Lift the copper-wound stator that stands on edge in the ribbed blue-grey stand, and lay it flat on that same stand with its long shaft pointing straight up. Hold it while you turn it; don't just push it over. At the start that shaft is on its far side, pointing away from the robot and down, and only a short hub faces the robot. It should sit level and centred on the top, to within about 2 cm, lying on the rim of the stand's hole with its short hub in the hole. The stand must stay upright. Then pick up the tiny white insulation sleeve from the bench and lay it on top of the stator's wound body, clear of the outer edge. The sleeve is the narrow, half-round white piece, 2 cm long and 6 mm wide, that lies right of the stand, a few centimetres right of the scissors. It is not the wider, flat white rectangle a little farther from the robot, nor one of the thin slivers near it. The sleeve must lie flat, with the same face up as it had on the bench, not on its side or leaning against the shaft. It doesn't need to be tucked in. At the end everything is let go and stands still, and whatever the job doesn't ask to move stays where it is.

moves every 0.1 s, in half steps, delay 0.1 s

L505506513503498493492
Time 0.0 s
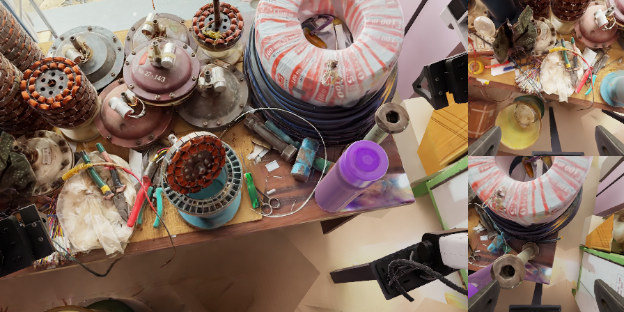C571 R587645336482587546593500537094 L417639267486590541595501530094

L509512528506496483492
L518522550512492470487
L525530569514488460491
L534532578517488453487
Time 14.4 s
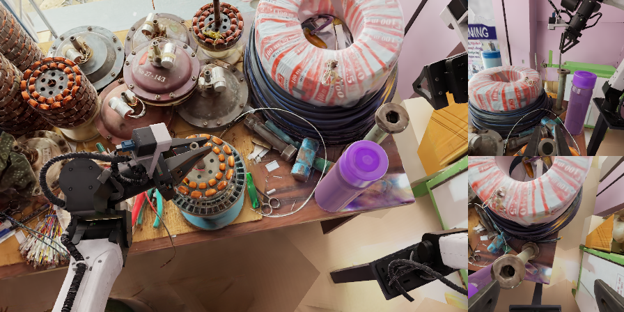C571 R587645336482587546593500537094 L485650309592501540540500408013

L491512520517476501490
L490510522517476501490
L488506521516476503490
L488510521514476502490
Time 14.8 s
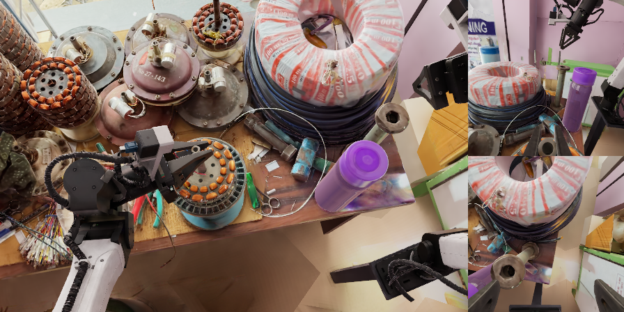C571 R587645336482587546593500537094 L485653309592502540540498408013

L488516521513476501490
L488518521511476501490
L488518521511476501490
L488518521510476502490
L488516521510476502490
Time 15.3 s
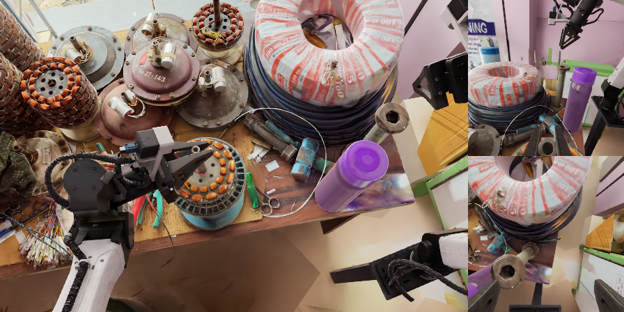C571 R587645336482587546593500537094 L485653309592502540540498408013

L488516521510476502490
L487516523508476502490
L486514525504478500490
L486514525500480500490
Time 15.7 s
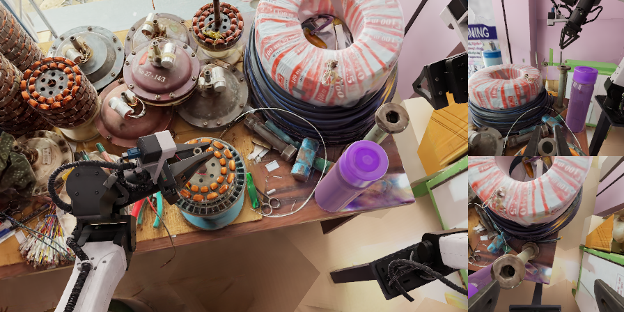C571 R587645336482587546593500537094 L486653309591500542542504409013

L485512524498482499490
L485514522498484499490
L486514520497486501490
L491512515497490501490
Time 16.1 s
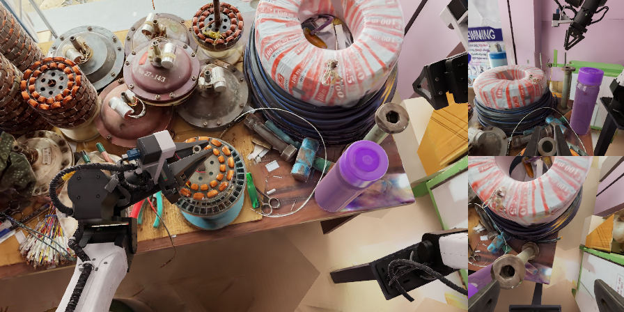C571 R587645336482587546593500537094 L485653310589499546546504411013

L494512513497492501490
L496512509497494501490
L497512507
L497512505
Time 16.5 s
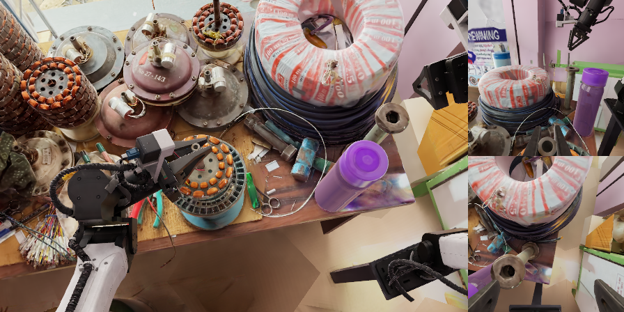C571 R587645336482587546593500537094 L484653311588499548548504412013

L498512504
L498512504
L499512502497498501519
L500512500497498501519
L500510500496500500515
